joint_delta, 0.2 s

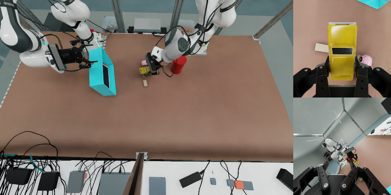R joints 3 -6 -5 -136 81 82 -87, 417 -259 420, -15 99 0, 70 11 -71, 81. L joints -38 10 -9 -128 -44 146 53, 358 40 175, -13 -48 -87, -89 -33 32, 47. Camera 840 28 931, -32 0 -95, -2 100 1

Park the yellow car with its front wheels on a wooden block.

R500498499495501501498499 L467546527510647533433460
